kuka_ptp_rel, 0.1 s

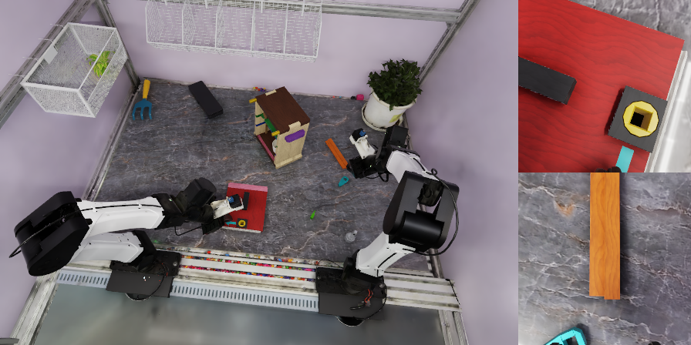R joints -12 96 58 -29 -20 -37, 378 -333 69, 45 24 -86, 47 -88 0, 46. L joints -46 67 19 -5 14 20, 152 80 34, 21 -59 -78, -94 -33 0, 0. Camera -160 -30 888, 50 3 -87, 10 -100 2

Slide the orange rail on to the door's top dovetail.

R: PTP_REL {A1 0.12, A2 0.28, A3 -0.02, A4 0.31, A5 0.06, A6 0.14}
R: GRIP(46.8)
